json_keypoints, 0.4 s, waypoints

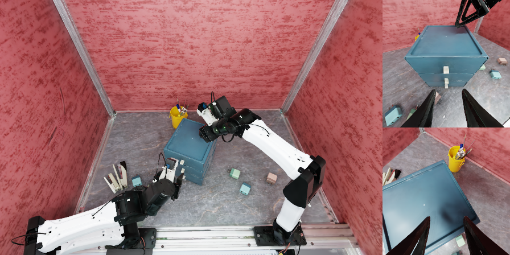R 360 -15 259, 47 37 -80, 63 -78 0, 57. L 190 114 206, 82 -37 -43, -41 -91 1, 45. Camera -141 57 880, 65 -1 -76, -2 -100 0
{"right": {"points": [303.1, -60.0, 354.2, 335.9, 15.0, 258.4, 383.9, -45.0, 258.7]}, "left": {"points": [91.0, 159.3, 258.2, 176.2, 84.8, 206.7, 202.9, 143.7, 206.3]}}

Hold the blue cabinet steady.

{"right": {"points": [307.9, -53.2, 324.0, 341.1, 21.4, 228.1, 388.6, -38.3, 228.5]}, "left": {"points": [144.7, 138.1, 244.4, 228.5, 69.5, 184.7, 252.1, 124.5, 184.7]}}
